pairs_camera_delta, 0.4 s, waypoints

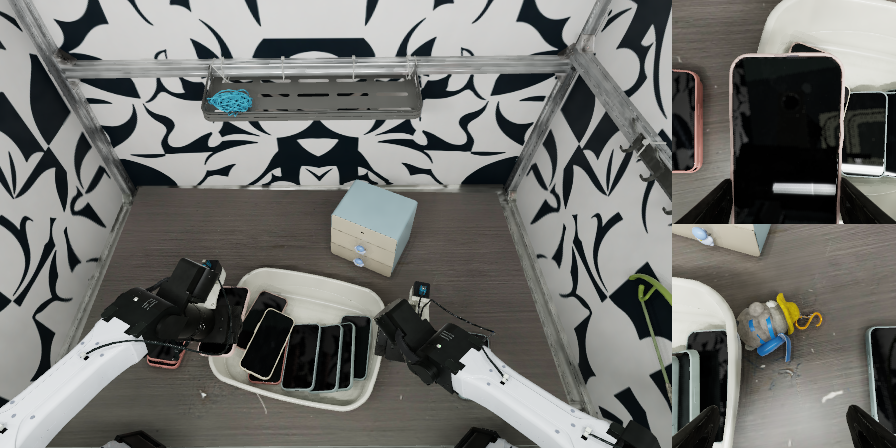R 149 231 821, 5 11 99, 99 15 -7, 89. L -229 202 802, 15 29 94, 99 0 -16, 75. Camera 910, 0 -62 -78

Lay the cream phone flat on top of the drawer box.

R: position x=-108 y=-13 z=-6 rotation rx=+3.5 ry=-0.7 rz=+8.8 grip=+1 | L: position x=-98 y=-16 z=+31 rotation rx=+3.7 ry=-2.8 rz=+4.8 grip=-41
